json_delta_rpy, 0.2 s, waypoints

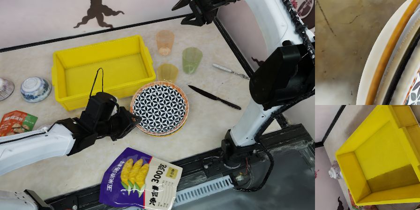R 396 -238 304, 48 59 -65, -41 -50 -76, 45. L 202 -30 64, 24 -70 -67, 12 -67 74, 18. Camera -112 -12 711, 48 -15 -87, -29 -96 0

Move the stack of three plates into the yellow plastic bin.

{"right": {"position": {"x": 0.0, "y": 0.0, "z": -0.1}, "rotation": {"roll": 0.0, "pitch": 0.1, "yaw": 0.0}, "grip": 0.50}, "left": {"position": {"x": -0.7, "y": -5.1, "z": 59.1}, "rotation": {"roll": -8.7, "pitch": -3.5, "yaw": 1.3}, "grip": 0.00}}
